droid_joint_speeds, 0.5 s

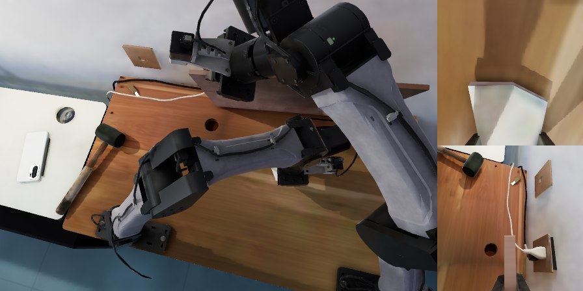R joints 48 124 148 -71 -19 -45, 312 123 311, 18 69 -70, 95 6 30, 9. L joints -58 130 104 -62 1 19, 236 -64 16, 1 -2 -100, -98 -22 -1, 45. Camera 54 7 712, 30 17 -94, 22 -97 -11

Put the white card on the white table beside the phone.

[0.00, 0.00, 0.00, 0.00, 0.00, 0.00, 0.94, 0.02, -0.12, -0.04, -0.07, 0.00, -0.01, 0.54]
